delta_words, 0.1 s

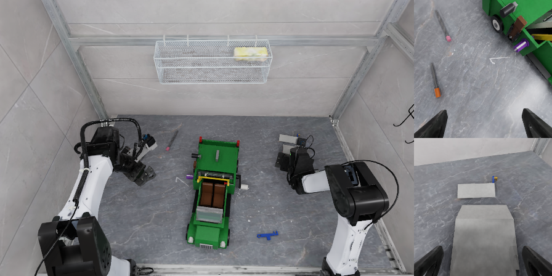R 362 855 588, 22 52 83, 97 1 -26, 93. L -219 717 451, 35 85 39, 73 1 -68, 89. Camera 899, 0 78 63, 100 0 0

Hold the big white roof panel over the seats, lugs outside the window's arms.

R right 1 down 3 away 2 tipaway 0 open 1 L right 0 tipaway 0 open 1
